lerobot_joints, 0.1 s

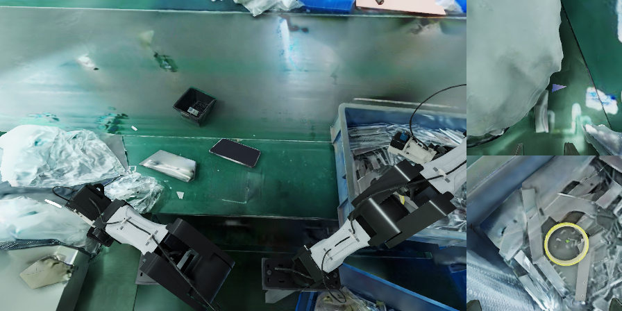R joints -58 102 103 -90 -13 -107, 204 -422 210, 20 13 -97, 75 -65 7, 92. L joints 60 56 22 -26 -5 -8, 101 378 51, 16 47 -86, 94 -34 -1, 30. Camera -132 13 835, 52 2 -85, 4 -100 0
{"right_j1.pos": -58.1, "right_j2.pos": 102.4, "right_j3.pos": 102.8, "right_j4.pos": -90.4, "right_j5.pos": -13.5, "right_j6.pos": -107.3, "right_grip.pos": 99, "left_j1.pos": 60.1, "left_j2.pos": 56.3, "left_j3.pos": 22.3, "left_j4.pos": -26.3, "left_j5.pos": -5.3, "left_j6.pos": -8.3, "left_grip.pos": 33}

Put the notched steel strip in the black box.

{"right_j1.pos": -58.1, "right_j2.pos": 102.4, "right_j3.pos": 102.8, "right_j4.pos": -90.4, "right_j5.pos": -13.5, "right_j6.pos": -107.3, "right_grip.pos": 100, "left_j1.pos": 60.4, "left_j2.pos": 58.6, "left_j3.pos": 21.1, "left_j4.pos": -23.6, "left_j5.pos": -5.3, "left_j6.pos": -8.8, "left_grip.pos": 32}
